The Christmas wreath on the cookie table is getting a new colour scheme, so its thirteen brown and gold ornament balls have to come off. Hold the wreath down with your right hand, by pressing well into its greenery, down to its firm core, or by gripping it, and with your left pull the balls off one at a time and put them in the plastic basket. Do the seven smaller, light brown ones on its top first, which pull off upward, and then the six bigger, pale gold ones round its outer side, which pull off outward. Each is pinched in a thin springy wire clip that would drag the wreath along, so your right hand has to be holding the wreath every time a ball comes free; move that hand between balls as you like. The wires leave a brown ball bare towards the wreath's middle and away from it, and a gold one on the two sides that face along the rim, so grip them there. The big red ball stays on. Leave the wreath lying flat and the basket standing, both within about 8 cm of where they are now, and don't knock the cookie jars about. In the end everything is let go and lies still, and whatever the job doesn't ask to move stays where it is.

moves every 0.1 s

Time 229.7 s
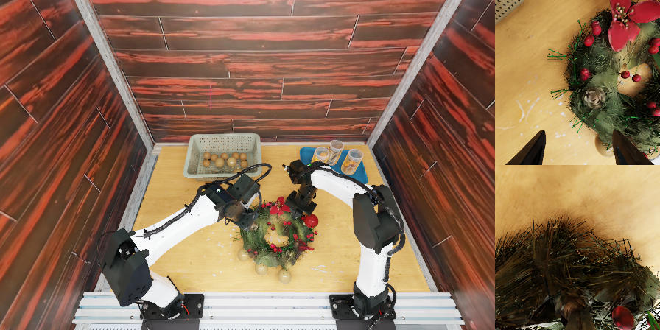C550 R544709355483597482579503438000 L495686343519593531580503441066

R509532500499499494500 L499499459498508499500
R509532500499499494500 L497505462498506499500
R508532500499499494500 L497513462497505499500
R509532500499499494500 L497519457497506500500
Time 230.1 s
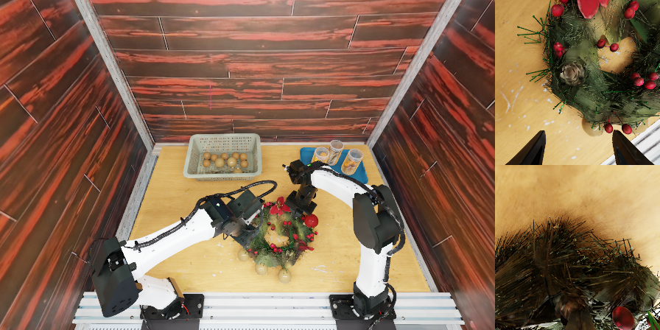C550 R544709355483597482579503438000 L496689331520594526574503433066

R509532500499499494500 L500511469498504498500
R509532500499499494500 L500517481500502497500
R508532500499499494500 L500526489501501496500
R508532500499499494500 L499535488500502497500
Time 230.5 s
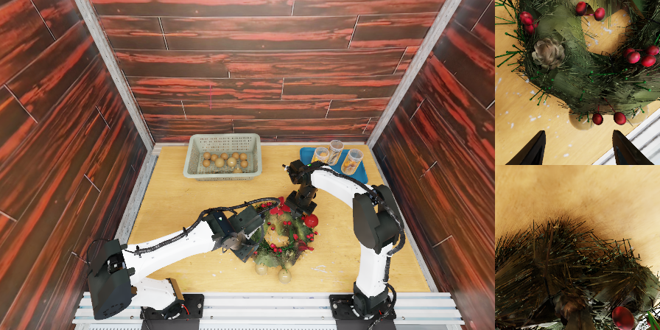C550 R544709355483597482579503438000 L495698323519596522571502430066

R509532500499499494500 L502526491501502496500
R508532500499498494500 L506518497502501494500
R509532500499499494500 L507516500502500494500
R509532500499499494500 L504519500501500495500
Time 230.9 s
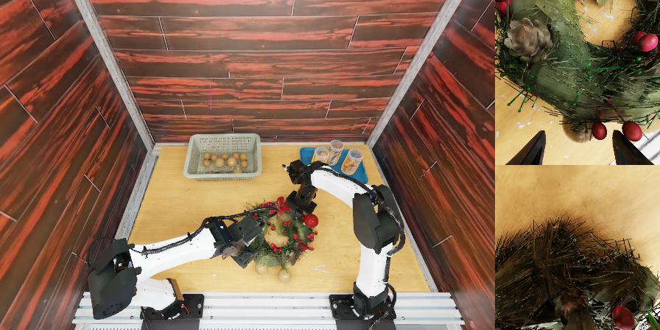C550 R544709355483597482579503438000 L495705322521595523570502428066

R509532500499499494500 L503519499501500497500
R508532500499499494500 L502517498
R508532500499499494500 L502513499500500497500
R509532500499499494500 L501511499500500497500
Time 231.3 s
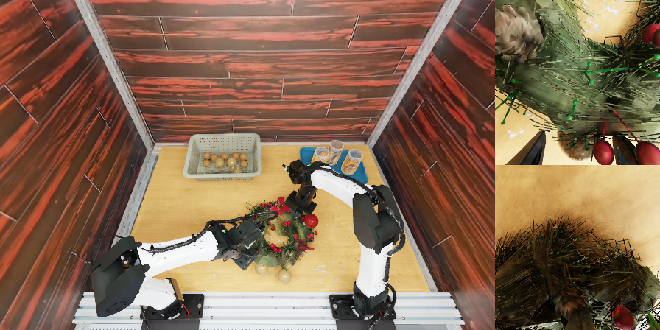C550 R544709355483597482579503438000 L496710322521595523570502428066

R509532500499499494500 L500511498
R509532500499499494500 L500512497
R509532500499499494500 L499512496
R509532500499499494500 L499509497
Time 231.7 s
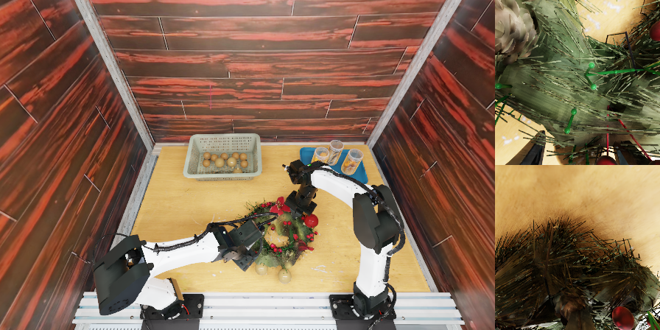C550 R544709355483597482579503438000 L496713323522595523570502428066

R508532500499499494500 L499506497
R508532500499499494500 L499504497
R508532500499499494500 L499504496
R509532500499499494500 L498504495
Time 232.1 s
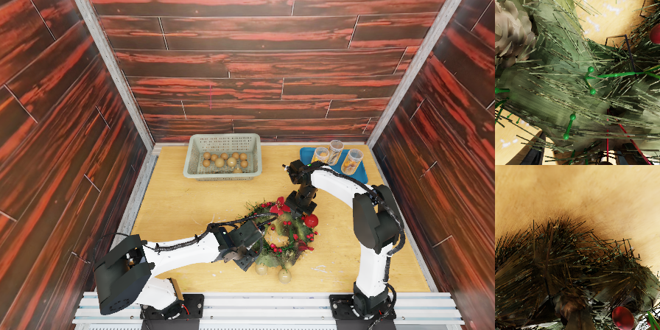C550 R544709355483597482579503438000 L496713323523594524570502428066

R509532500499498494500 L497504495
R509532500499499494500 L498503496
R508532500499499494500 L500500498
R509532500499499494500 L501498500
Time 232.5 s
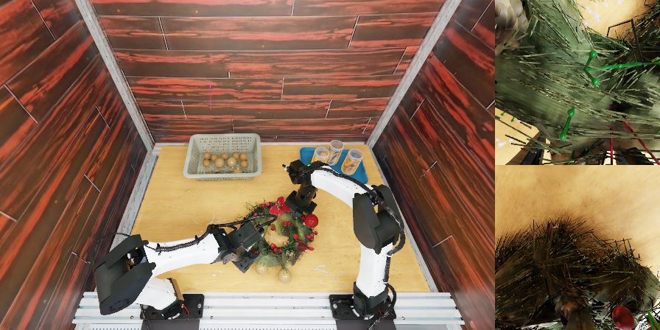C550 R544709355483597482579503438000 L495715322522595522569501428066

R509532500499499494500 L501497500
R508532500499499494500 L500497500
R508532500499499494500 L500497500
R509532500499499494500
